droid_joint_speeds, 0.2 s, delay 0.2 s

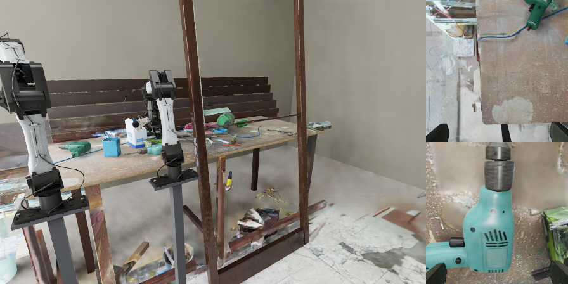R joints -6 106 88 -72 0 -97, 342 -256 109, 1 -1 -100, 100 2 1, 92. L joints 12 77 99 -83 7 11, 279 259 304, 48 -2 -88, -2 -100 1, 92. Camera -847 123 444, 81 -51 -30, -54 -84 0

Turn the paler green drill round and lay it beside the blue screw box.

[0.01, 0.08, -0.25, 0.32, 0.03, 0.03, 0.00, 0.00, 0.00, 0.00, 0.00, 0.00, 0.00, 0.00]
